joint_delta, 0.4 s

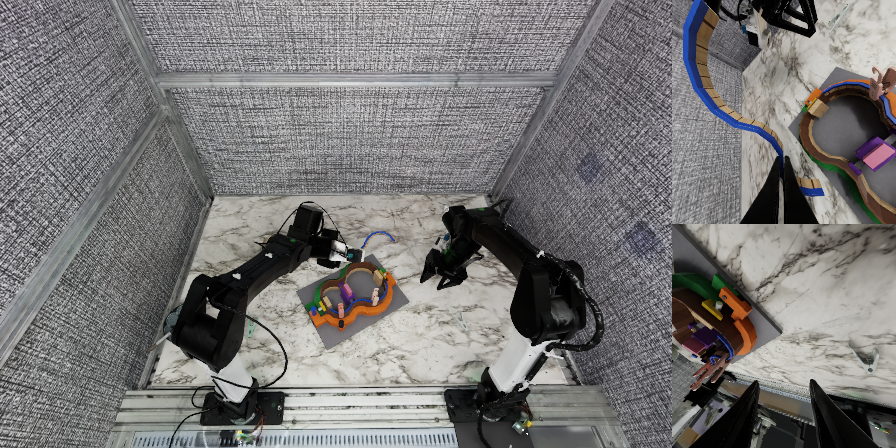R joints 7 104 82 -76 -22 19, 289 -202 116, -17 37 -91, -26 -91 -32, 49. L joints -25 97 67 -14 33 79, 366 30 169, 30 -76 -58, -76 18 -63, 3. Camera -127 75 880, 64 -1 -77, -1 -100 0

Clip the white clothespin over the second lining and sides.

R485498434517670305501 L471561630239394421497
